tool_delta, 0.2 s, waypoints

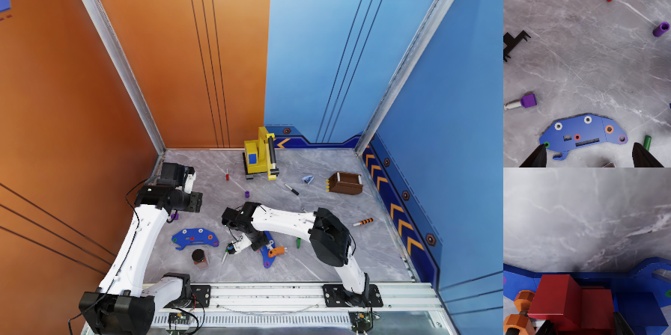R 27 823 314, 18 98 10, -45 -1 90, 42. L -222 656 394, 7 88 47, 99 0 -14, 68. Camera 874, 0 76 65, 100 0 0

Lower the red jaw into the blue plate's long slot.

R500500498499500500458 L500500500500500500501
